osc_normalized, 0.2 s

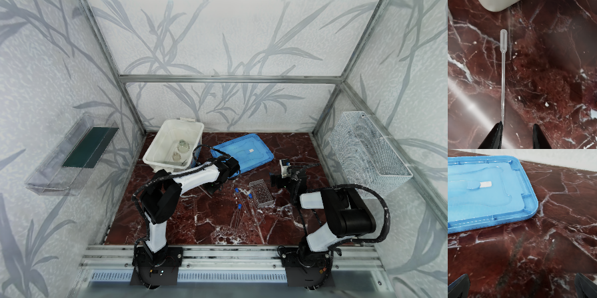R 381 -260 64, 86 16 -48, 21 -98 5, 95. L 297 100 77, 30 28 -91, 74 -67 3, 28. Camera -144 33 884, 64 0 -77, 0 -100 0

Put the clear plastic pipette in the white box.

[0.000, 0.000, 0.000, 0.000, 0.000, 0.000, -1.00, -0.007, 0.057, -0.141, 0.008, 0.011, -0.001, 0.36]
